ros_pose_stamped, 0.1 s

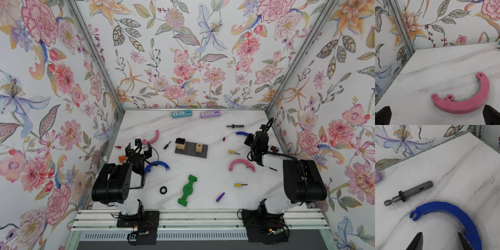R 425 -337 102, 86 -20 -47, -34 -91 -23, 34. L 365 346 113, 97 20 -14, 17 -97 -18, 94. Camera -128 70 892, 63 -1 -77, -1 -100 0
right_pose: {position: {x: 0.4255, y: -0.3374, z: 0.1025}, orientation: {x: -0.831, y: 0.209, z: -0.516, w: 0.011}}
right_gripper: {position: 0.0339}
left_pose: {position: {x: 0.3650, y: 0.3456, z: 0.1126}, orientation: {x: -0.756, y: -0.009, z: -0.642, w: 0.125}}
left_gripper: {position: 0.0938}

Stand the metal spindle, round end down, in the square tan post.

right_pose: {position: {x: 0.4407, y: -0.3318, z: 0.0870}, orientation: {x: -0.847, y: 0.299, z: -0.433, w: 0.071}}
right_gripper: {position: 0.0341}
